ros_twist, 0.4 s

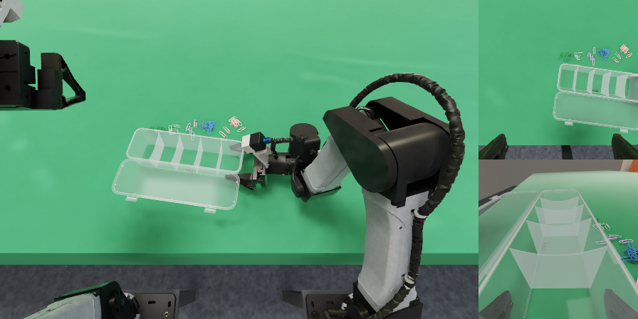R 327 22 34, 11 98 -16, 99 -12 -1, 81. L 282 274 322, 49 -1 -87, 1 -100 2, 93. Camera 54 7 568, 46 -1 -89, 0 -100 1

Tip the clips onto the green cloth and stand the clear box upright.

right_twist: {linear: {x: 0.000, y: 0.001, z: -0.001}, angular: {x: 0.00, y: 0.00, z: 0.00}}
right_gripper: {position: 0.070}
left_twist: {linear: {x: 0.000, y: 0.000, z: 0.000}, angular: {x: 0.00, y: 0.00, z: 0.00}}
left_gripper: {position: 0.093}
